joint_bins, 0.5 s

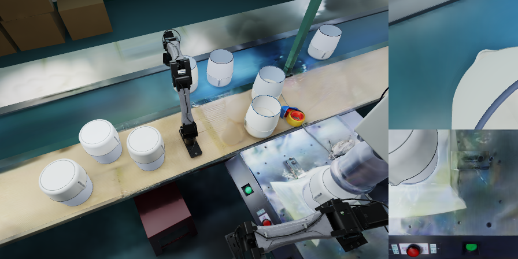R joints -13 75 99 -85 -5 -12, 269 -354 1019, 48 -1 -88, 0 -100 1, 92. L joints 82 116 111 -60 0 10, 69 793 877, 5 41 -91, 95 -30 -8, 19. Camera -232 -342 1816, 21 54 -82, 93 -38 -1

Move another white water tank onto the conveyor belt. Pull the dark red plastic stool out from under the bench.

172 115 93 130 147 162 255 127 127 129 127 127 128 138
